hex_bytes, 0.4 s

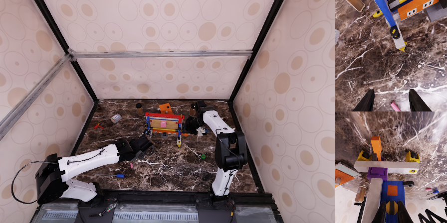R 93 762 482, -53 84 10, -13 4 -99, 14. L -170 754 371, -3 80 59, 87 32 -38, 51. Camera 885, -1 77 64, 100 1 0

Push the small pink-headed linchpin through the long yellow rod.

7E680E8037EF7EC7F3DE27207AA82D759558575755
